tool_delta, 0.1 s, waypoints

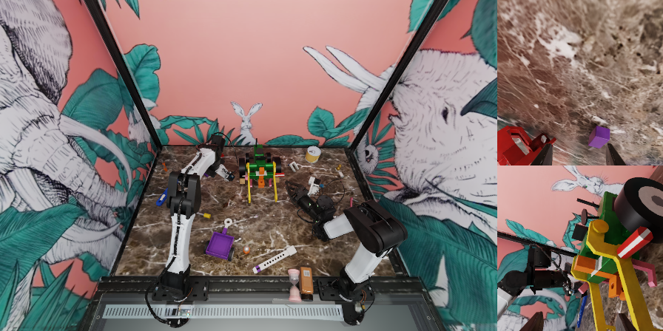R 185 737 492, -59 1 80, 24 96 16, 53. L -167 827 637, -16 94 30, -53 18 -83, 40. Camera 880, 1 77 63, 100 -2 0

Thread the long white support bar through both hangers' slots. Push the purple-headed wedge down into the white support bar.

R491463466520472463501 L477517504483482509501
